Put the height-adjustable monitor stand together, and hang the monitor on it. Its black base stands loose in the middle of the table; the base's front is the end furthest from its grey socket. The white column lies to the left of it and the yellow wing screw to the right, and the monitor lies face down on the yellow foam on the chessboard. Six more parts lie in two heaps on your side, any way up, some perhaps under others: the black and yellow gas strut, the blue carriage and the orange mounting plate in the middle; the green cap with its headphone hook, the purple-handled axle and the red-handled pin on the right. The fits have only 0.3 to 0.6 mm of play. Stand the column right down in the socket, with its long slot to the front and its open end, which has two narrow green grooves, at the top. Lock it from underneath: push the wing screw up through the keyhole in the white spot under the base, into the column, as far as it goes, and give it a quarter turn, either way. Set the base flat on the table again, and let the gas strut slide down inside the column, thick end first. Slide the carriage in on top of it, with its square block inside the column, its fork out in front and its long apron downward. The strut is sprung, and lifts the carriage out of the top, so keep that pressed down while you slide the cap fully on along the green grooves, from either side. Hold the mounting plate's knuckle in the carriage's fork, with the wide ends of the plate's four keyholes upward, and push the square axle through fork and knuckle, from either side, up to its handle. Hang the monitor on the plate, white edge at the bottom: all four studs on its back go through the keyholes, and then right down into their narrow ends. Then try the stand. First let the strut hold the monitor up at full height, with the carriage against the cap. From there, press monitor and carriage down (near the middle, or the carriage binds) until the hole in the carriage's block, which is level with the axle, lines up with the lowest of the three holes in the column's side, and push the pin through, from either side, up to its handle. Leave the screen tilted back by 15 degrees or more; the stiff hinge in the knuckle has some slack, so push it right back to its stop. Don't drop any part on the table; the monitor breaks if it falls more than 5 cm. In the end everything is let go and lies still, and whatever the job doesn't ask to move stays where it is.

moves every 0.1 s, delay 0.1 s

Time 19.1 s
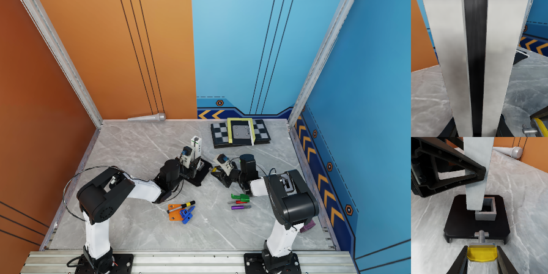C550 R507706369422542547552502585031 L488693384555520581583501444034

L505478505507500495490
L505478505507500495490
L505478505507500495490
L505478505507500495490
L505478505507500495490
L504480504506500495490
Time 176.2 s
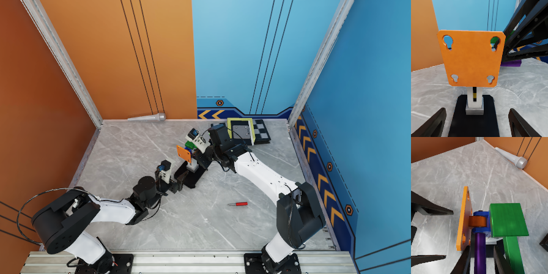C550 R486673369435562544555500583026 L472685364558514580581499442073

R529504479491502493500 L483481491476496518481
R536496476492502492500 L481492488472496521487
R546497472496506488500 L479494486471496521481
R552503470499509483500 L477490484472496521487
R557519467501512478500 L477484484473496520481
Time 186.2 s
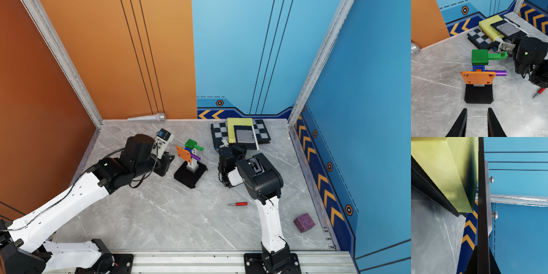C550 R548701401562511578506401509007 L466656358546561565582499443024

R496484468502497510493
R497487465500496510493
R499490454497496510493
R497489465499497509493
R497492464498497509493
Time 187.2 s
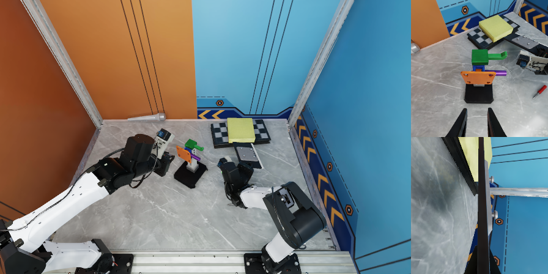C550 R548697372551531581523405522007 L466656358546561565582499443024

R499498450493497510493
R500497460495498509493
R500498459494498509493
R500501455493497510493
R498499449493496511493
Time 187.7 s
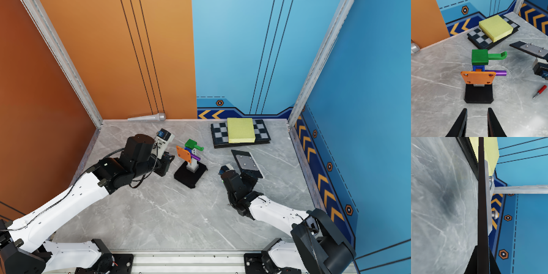C550 R546694357541542581534411529007 L466656358546561565582499443024

R495495449493496514493
R493495450492496516493
R494496458493496513493
R487489464494495516493
R481485468495494518493
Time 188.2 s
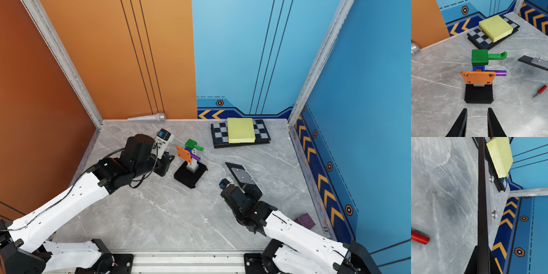C550 R541691340525555580546421540007 L466656358546561565582499443024

R482485475497495516493
R478484478496494517493
R474485479495493518493
R478486484496494515493
R473484487496493518493
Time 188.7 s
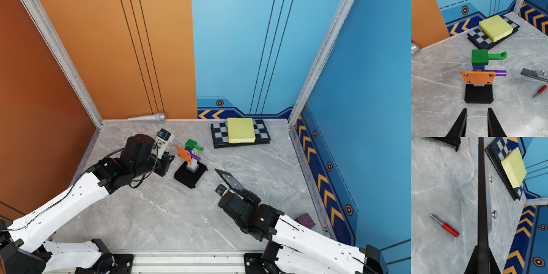C550 R532686331505564577556434551007 L466656358546561565582499443024

R469483489495492519493
R459481492493490522493
R452479496493488524493
R462483498495491519493
R459482503496491520493
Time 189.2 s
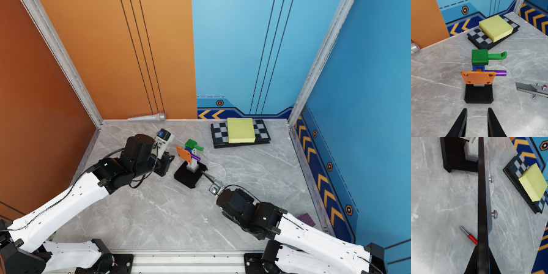C550 R520682328484571569561452563007 L466656358546561565582499443024

R457480508496491521493
R458477511497492521493
R454475514498491521493
R451474516498489521493
R451473518499489521493
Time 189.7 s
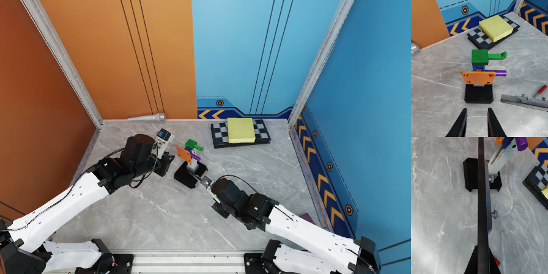C550 R508681330467574558563471572007 L466656358546561565582499443024

R450471520499489521493
R449469521500488521493
R447468524500488522493
R459471517503490518493
R465472518503492515493
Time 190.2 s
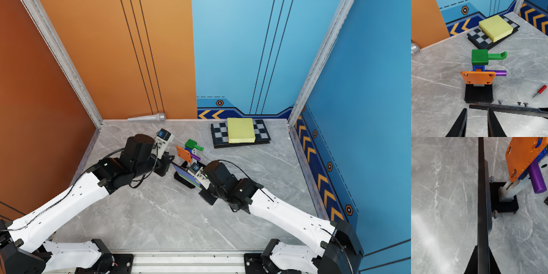C550 R493679338451573548561489579007 L466656358546561565582499443024

R470473518504493513493
R471473523504494512493
R474476521505495511493
R478477516505495510493
R482477511506495509493
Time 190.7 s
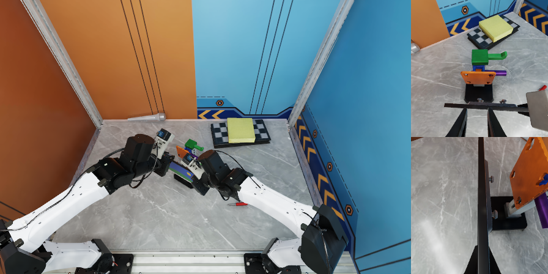C550 R485678345444570543559497581007 L466656358546561565582499443024

R488477511506496508493
R492477511506497507493
R494477512507497506493
R495478512507497506493
R495480511507497505493
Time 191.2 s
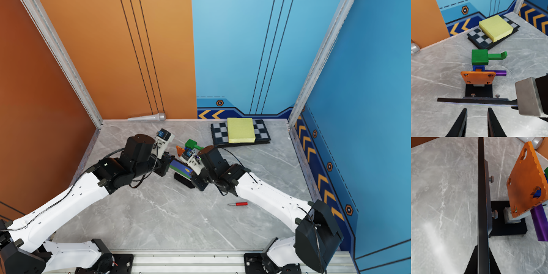C550 R484677349442569543559499581007 L466656358546561565582499443024

R495481511506497505493
R494480508507496505493
R493480506507496505493
R492480503507496505493
R492480503506496505493
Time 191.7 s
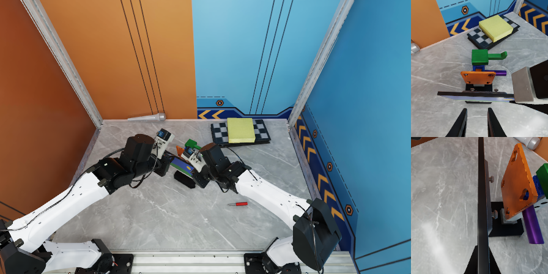C550 R485677351442569543559499581007 L466656358546561565582499443024

R492480503506497505493
R492480503506497505493
R494483503506498505493
R495487502505498504493
R497490500503499503493
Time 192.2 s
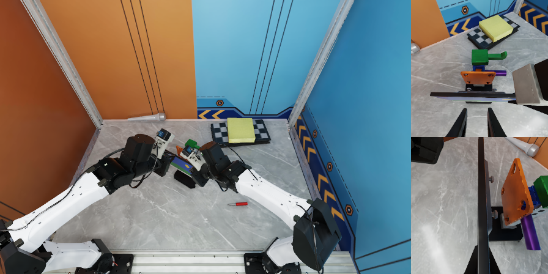C550 R484675351440567543557498582007 L466656358546561565582499443024

R499492499
R501494499
R501495499
R501497499
hold
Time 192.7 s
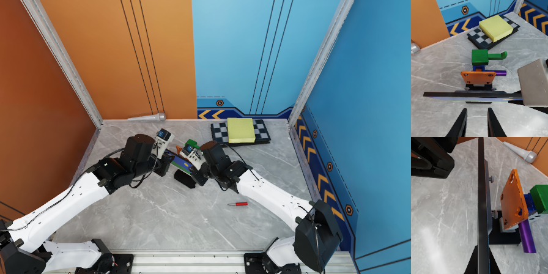C550 R483672352437564545556498583007 L466656358546561565582499443024

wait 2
R501502504
R501502507498499500493
R501503509
R502505510
R503511509497499498493
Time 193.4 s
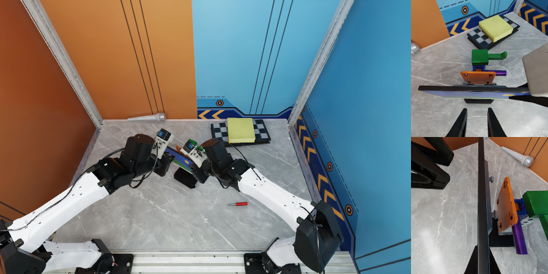C550 R484670354436562545556498583007 L466656358546561565582499443024

R504513508497499498493
R504512508497500498493
R502511505497500498493
R500511503497499498493
R499512502497499497493
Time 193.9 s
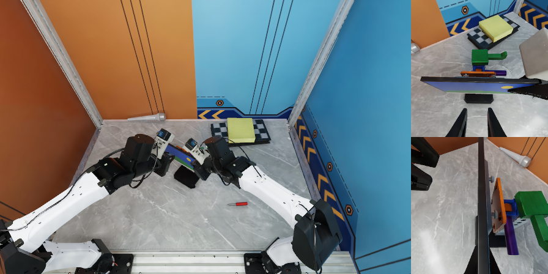C550 R485670356436562545557498582007 L466656358546561565582499443024

R500512502497499497493
R500512502497500497493
R501513501497500497493
R501512501497500498493
R502508500
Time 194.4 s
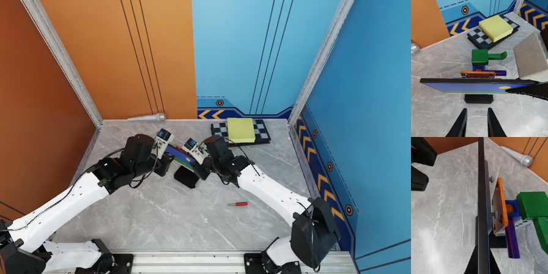C550 R484671356436563544556499583007 L466656358546561565582499443024

R501505499
R501503499
R500503498
R500503499
R500502499
R500502499
R500503499
R500502499
R500502499
R500502499
R500502499
R500502499
R501502499
R501502499
R501502500
hold
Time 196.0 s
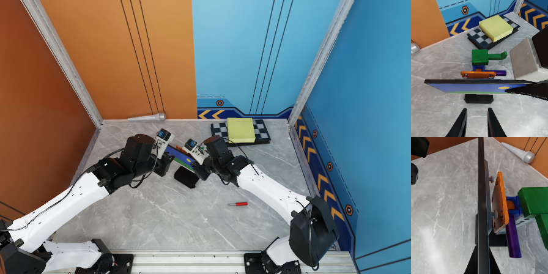C550 R485672357437564543556499583007 L466656358546561565582499443024

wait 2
R501499502
R502498504
R504498504
R505498504
R502497505
R499497505
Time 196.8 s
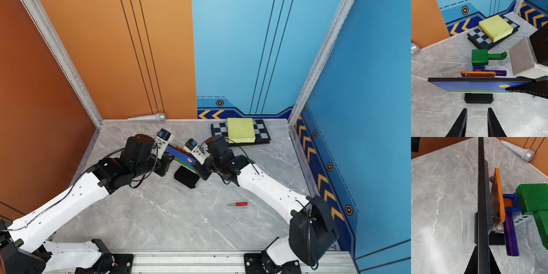C550 R486673357437565543556500583007 L466656358546561565582499443024

R500496505
R501495505
R503492507502500500493
R504491509503501500493
R503491509503501500493
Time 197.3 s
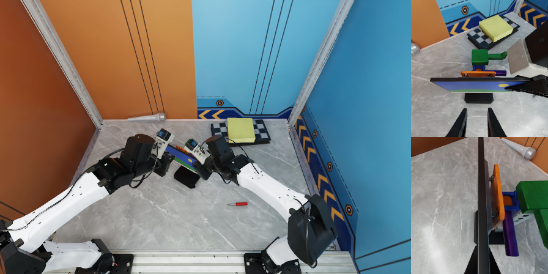C550 R486674358437565542556500583007 L466656358546561565582499443024

R502490509503502500493
R502490508503502500493
R502490509503502500493
R502489509503502500493
R502489509503502500493
R502490508503502500493
